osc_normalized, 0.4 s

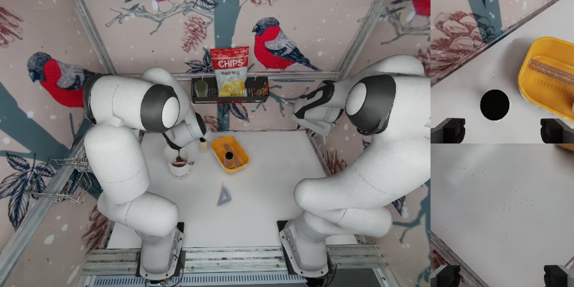R 459 -415 210, 0 1 -100, 72 70 1, 73. L 490 150 158, 27 -23 -93, -65 -76 0, 66. Camera -210 69 894, 65 0 -76, -1 -100 -1

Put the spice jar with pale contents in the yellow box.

[0.000, 0.000, 0.000, 0.000, 0.000, 0.000, -0.90, 0.031, 0.048, -0.001, -0.016, -0.016, 0.001, -0.69]
